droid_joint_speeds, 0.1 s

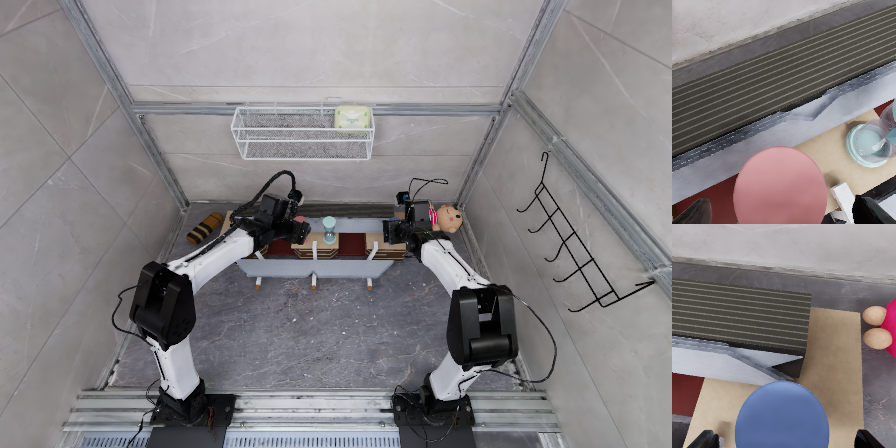R joints 7 95 70 -14 -1 -1, 472 -253 175, 75 9 -65, 12 -99 0, 72. L joints -27 108 87 -21 -1 1, 478 66 176, 66 -33 -67, -45 -89 -1, 73. Camera -125 -53 888, 65 -1 -76, 0 -100 0

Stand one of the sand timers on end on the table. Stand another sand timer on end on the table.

[0.00, 0.12, 0.09, 0.01, 0.00, 0.00, 0.20, 0.02, 0.11, 0.09, -0.03, 0.03, 0.01, 0.20]
